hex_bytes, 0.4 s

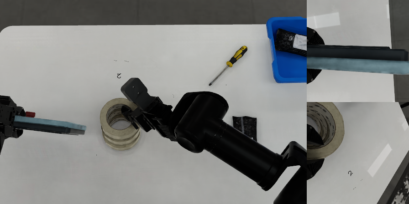R -68 1052 360, -48 77 43, 67 0 74, 24. L -349 951 279, 3 99 17, 12 -17 98, 27. Camera 1154, 0 94 33, 100 0 0

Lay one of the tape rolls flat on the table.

8A77FD7378017F6800FFF800800800800800800FFF
